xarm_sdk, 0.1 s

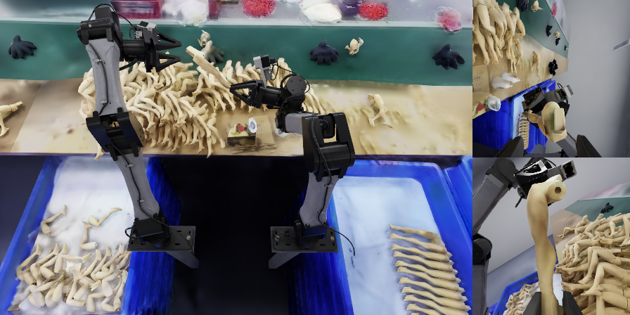R 405 -1 263, 14 98 11, 84 -6 -54, 20. L 463 168 354, 29 -92 -26, 9 -24 97, 46. Camera -162 -7 884, 46 0 -89, 0 -100 1
right.set_servo_cartesian([405.1, -0.8, 263.3, -78.2, -56.2, -18.0])
right.set_gripper_position(181)
left.set_servo_cartesian([462.5, 167.8, 353.8, 105.0, 0.5, 17.6])
left.set_gripper_position(429)

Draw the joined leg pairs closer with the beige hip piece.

right.set_servo_cartesian([405.5, -0.2, 263.3, -78.6, -55.7, -17.7])
right.set_gripper_position(0)
left.set_servo_cartesian([460.2, 167.7, 361.5, 104.8, -1.6, 17.6])
left.set_gripper_position(418)
